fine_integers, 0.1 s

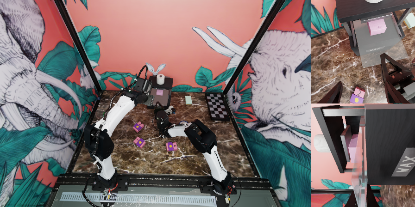R 483 43 150, 99 12 -1, -1 0 -100, 8. L 444 116 240, 63 -18 -76, -32 -94 -5, 69. Camera -115 53 863, 64 1 -77, 2 -100 1
48319,4292,15003,-12717,11242,-11162,817,44428,11572,23964,28399,-5004,10603,6927

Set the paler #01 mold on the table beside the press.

45447,4584,16577,-12293,11219,-11178,0,47828,6693,23391,28172,-1487,12984,6958
